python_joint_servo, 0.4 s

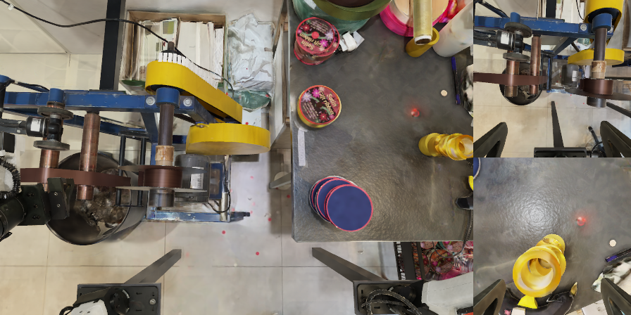R joints -28 117 118 -92 -25 -97, 368 -467 150, 19 38 -90, 93 -37 4, 94. L joints 13 78 97 -85 7 10, 272 395 253, 43 -2 -90, 3 -100 3, 94. Camera 233 53 843, 14 0 -99, -1 -100 0
right.servo_j([-0.496, 2.040, 2.056, -1.604, -0.442, -1.695])
right.gripper.move(0.094)
left.servo_j([0.233, 1.354, 1.693, -1.477, 0.117, 0.177])
left.gripper.move(0.094)

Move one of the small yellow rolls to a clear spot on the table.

right.servo_j([-0.499, 2.044, 2.050, -1.637, -0.459, -1.700])
